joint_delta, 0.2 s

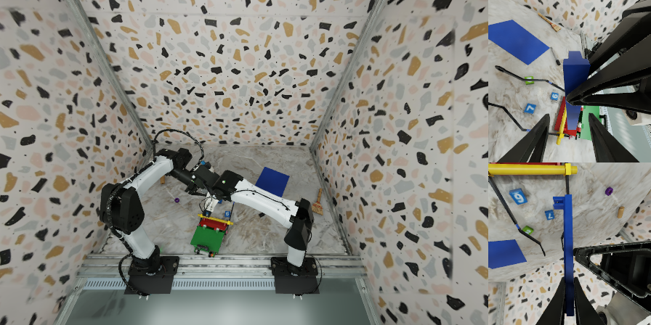R joints 63 103 103 -61 25 -109, 264 49 233, 58 19 -79, 16 93 34, 12. L joints -17 101 85 -79 57 63, 259 83 202, -27 -80 -54, -89 0 45, 55. Camera -133 -52 872, 64 -3 -76, 0 -100 4

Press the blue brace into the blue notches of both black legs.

R500500500500500500488 L482483469547504467501
